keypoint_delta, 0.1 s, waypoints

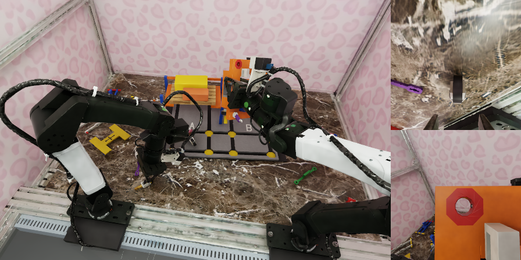R 107 415 574, -44 -2 90, 85 31 42, 31. L -156 685 424, -26 96 -14, 46 0 -89, 39. Camera 746, 0 74 67, 100 0 0

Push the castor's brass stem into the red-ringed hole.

R500499500526511513474493487 L493519498509501499504502507
